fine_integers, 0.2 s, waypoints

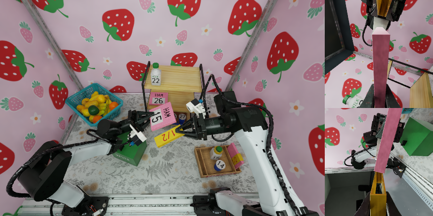R 189 -120 367, 0 96 -29, 14 -29 -95, 17. L 290 -18 326, 17 -92 35, -8 -37 -93, 12. Camera -52 -59 791, 63 0 -77, -1 -100 0
18888,-12008,36673,-18666,-1322,-1028,1703,28975,-1839,32616,-2914,17451,-25571,1220

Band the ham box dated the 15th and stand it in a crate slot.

18924,-12062,36626,-18699,-1288,-1069,0,28131,-1566,33066,-2959,17283,-25653,0
